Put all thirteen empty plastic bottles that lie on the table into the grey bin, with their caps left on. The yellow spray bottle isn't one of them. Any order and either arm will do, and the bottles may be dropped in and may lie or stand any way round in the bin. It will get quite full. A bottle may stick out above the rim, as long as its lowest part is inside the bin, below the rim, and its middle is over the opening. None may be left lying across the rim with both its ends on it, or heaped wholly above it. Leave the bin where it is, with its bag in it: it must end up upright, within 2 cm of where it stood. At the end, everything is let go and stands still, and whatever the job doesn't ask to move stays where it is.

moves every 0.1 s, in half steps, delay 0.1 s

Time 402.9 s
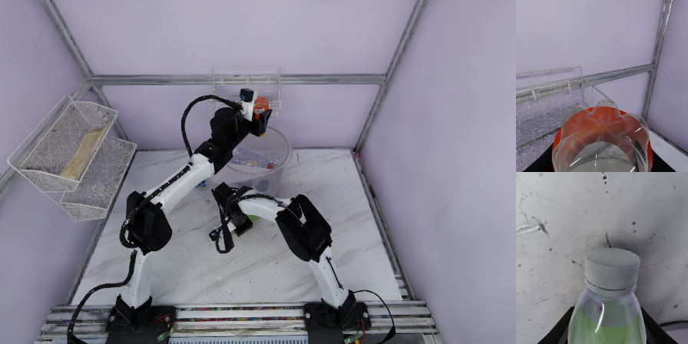C551 R482720355491599513437484576055 L505624417555496583583501445056

R503414493 L514528500506502498538
R512404489506506508490 L511502495508502497533
R522402483513510516490 L510504493506502498500
R538402475516518523490 L501502480
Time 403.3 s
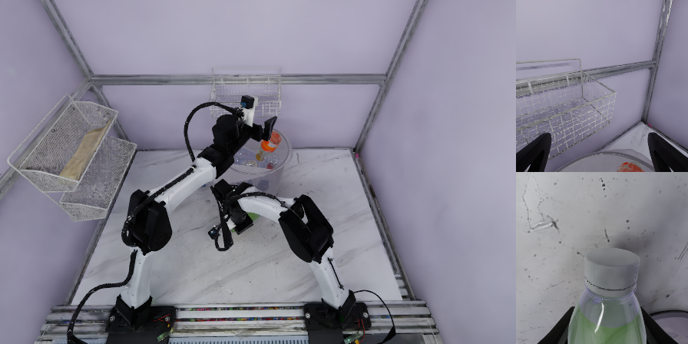C551 R483714354491599513438484577055 L505628418555494583583501445093

R544408476517522525490 L492496467
R540406488520528530490 L463490467499500513500
R536402496522532536490 L438468469501500519500
R537402502523536538490 L420468477499498532500
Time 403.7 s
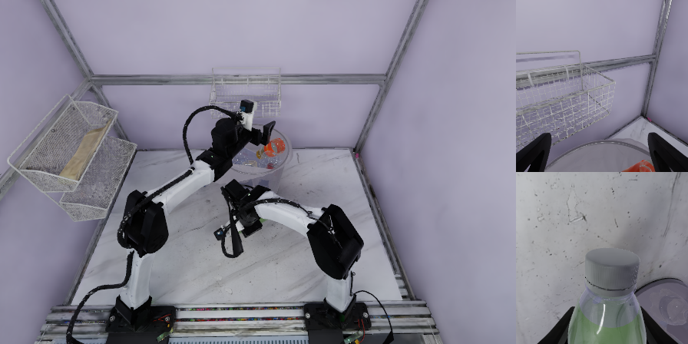C551 R490702348483596520446474580055 L504630415556498583583503445093

R539400508524538539490 L405488491494496542500
R535398513525538541490 L406522500488496554500
R534398518525540541490 L416548500482496560500
R534398523526540543490 L422552499483498562500
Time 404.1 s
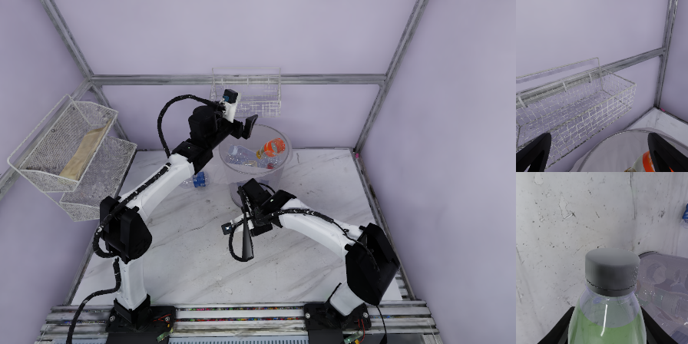C551 R497689346471590532465459584055 L488624415552506585584516448093

R535398527528542542490 L421542493486498562500
R536398529528542542490 L416528489489498560500
R535394532529542543490 L412520487491498559500
R537392533529542543490 L411522485492500556500
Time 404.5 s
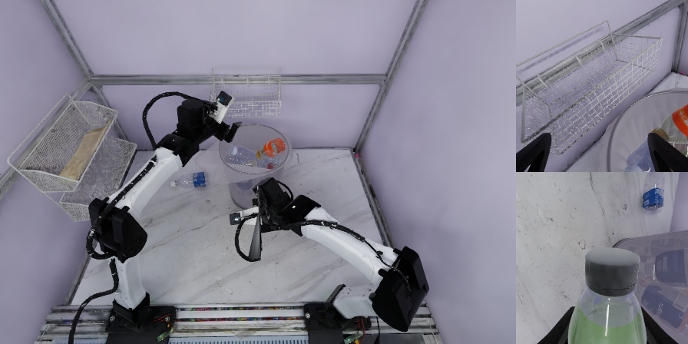C551 R502676347462581546488447584055 L475630416545526585578535448093

R538392535529542543490 L411526485491500554500
R539390537528540546490 L412536487488502551500
R540390538528540546490 L415540487486502548500
R540388543527540547490 L425552485481506544500
